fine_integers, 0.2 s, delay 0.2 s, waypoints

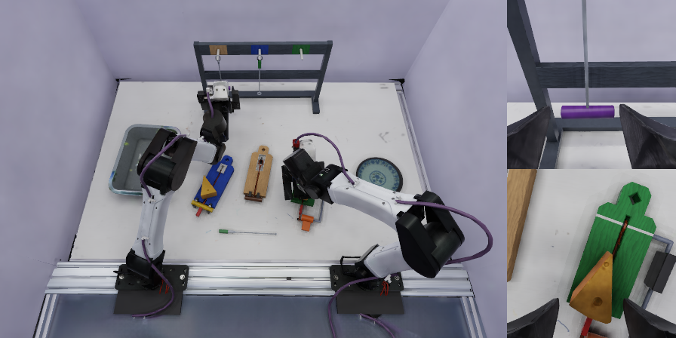R 249 -130 61, 52 4 -85, 11 -99 2, 70. L 579 126 139, 98 3 18, 3 -100 1, 74. Camera -148 8 966, 46 1 -89, 0 -100 -1
24878,-12971,6100,-30042,-1768,-8535,7010,57853,12577,13895,-20029,-396,-23928,7418

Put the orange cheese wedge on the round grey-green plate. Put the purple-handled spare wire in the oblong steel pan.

25267,-12594,5582,-29899,-1707,-8673,6958,58418,12321,13280,-20499,-212,-23764,7446
